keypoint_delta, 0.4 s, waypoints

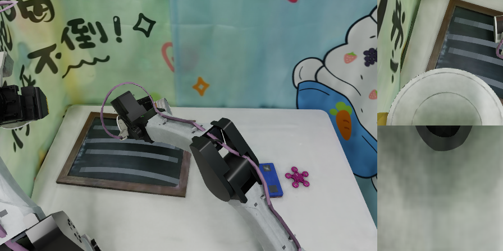R -124 636 597, 7 57 82, -36 -75 55, 75. L -344 373 359, -10 81 58, 98 -2 20, 78. Camera 726, -1 76 65, 100 1 0

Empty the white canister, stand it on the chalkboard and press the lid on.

R496496466518458523536526478 L500500500490501497511500502
